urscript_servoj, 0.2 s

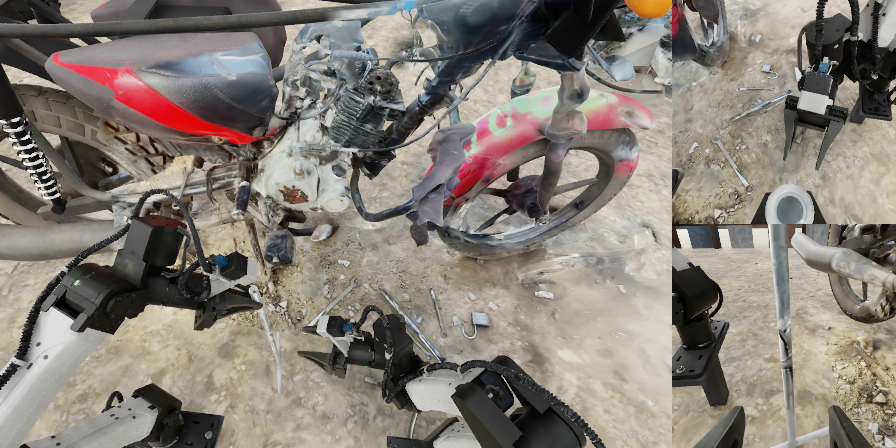R joints 40 80 12 58 -43 -8, 168 11 326, 11 99 -13, 99 -11 2, 47. L joints -21 54 68 -61 44 40, 164 93 493, 22 -82 -52, -97 -22 -6, 15. Camera -111 -57 1040, 64 4 -76, 10 -99 3
servoj([0.6978, 1.3930, 0.2136, 1.0039, -0.7581, -0.1393]) # right
rq_move(128) # right
servoj([-0.3632, 0.9338, 1.1791, -1.0599, 0.7637, 0.7049]) # left
rq_move(213) # left

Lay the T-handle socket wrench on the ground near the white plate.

rq_move(126) # right
servoj([-0.3746, 0.9753, 1.2065, -1.0881, 0.7691, 0.6907]) # left
rq_move(255) # left
